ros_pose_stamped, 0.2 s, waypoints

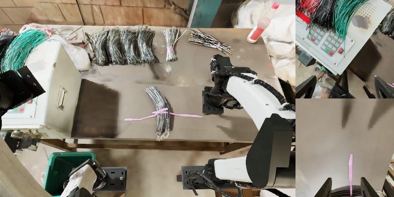R 256 -219 77, 3 0 -100, -99 14 -3, 46. L 185 345 350, 45 32 -83, 58 -81 1, 94. Camera -4 25 715, 43 -1 -90, -1 -100 0
right_pose: {position: {x: 0.2563, y: -0.2192, z: 0.0771}, orientation: {x: -0.656, y: 0.754, z: -0.010, w: 0.010}}
right_gripper: {position: 0.0462}
left_pose: {position: {x: 0.1851, y: 0.3447, z: 0.3503}, orientation: {x: -0.911, y: -0.295, z: -0.275, w: 0.085}}
left_gripper: {position: 0.0940}

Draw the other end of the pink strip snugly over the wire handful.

right_pose: {position: {x: 0.2354, y: -0.2494, z: 0.1345}, orientation: {x: -0.720, y: 0.693, z: 0.004, w: -0.006}}
right_gripper: {position: 0.0469}
left_pose: {position: {x: 0.1849, y: 0.3446, z: 0.3503}, orientation: {x: -0.911, y: -0.295, z: -0.275, w: 0.085}}
